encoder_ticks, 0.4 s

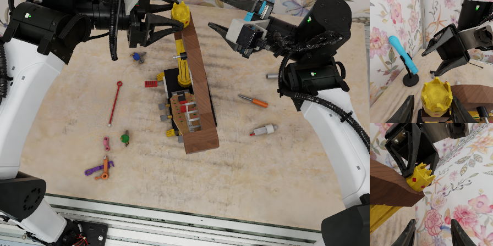R joints 16 115 98 18 -56 -46, 491 -18 348, 31 95 1, 64 -22 74, 45. L joints -11 114 119 -37 57 24, 467 63 359, 29 -91 -29, -95 -31 4, 46. Camera 159 1 764, 25 4 -97, 13 -99 -1
2226,3357,3165,2254,1407,1521,45,1920,3341,3405,1628,2696,2326,46

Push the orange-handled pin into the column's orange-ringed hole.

2226,3357,3165,2254,1407,1521,45,1945,3309,3395,1603,2720,2357,47
